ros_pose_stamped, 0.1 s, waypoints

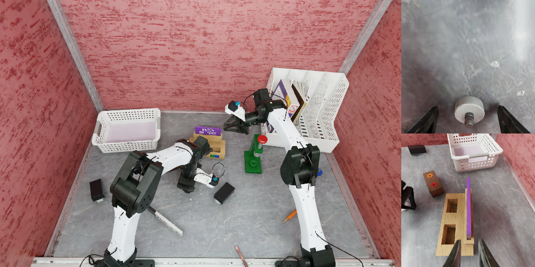R 529 -59 147, 8 84 -53, 100 -10 0, 24. L 321 96 19, 1 -1 -100, -97 26 -1, 72. Camera -128 71 884, 64 -2 -77, 0 -100 2
right_pose: {position: {x: 0.5286, y: -0.0592, z: 0.1472}, orientation: {x: -0.649, y: -0.588, z: -0.356, w: 0.325}}
right_gripper: {position: 0.0242}
left_pose: {position: {x: 0.3212, y: 0.0959, z: 0.0190}, orientation: {x: -0.609, y: 0.793, z: -0.007, w: 0.004}}
left_gripper: {position: 0.0716}

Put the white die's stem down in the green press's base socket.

right_pose: {position: {x: 0.5286, y: -0.0601, z: 0.1477}, orientation: {x: -0.649, y: -0.587, z: -0.356, w: 0.326}}
right_gripper: {position: 0.0245}
left_pose: {position: {x: 0.3201, y: 0.0952, z: 0.0164}, orientation: {x: -0.608, y: 0.794, z: -0.005, w: 0.004}}
left_gripper: {position: 0.0727}
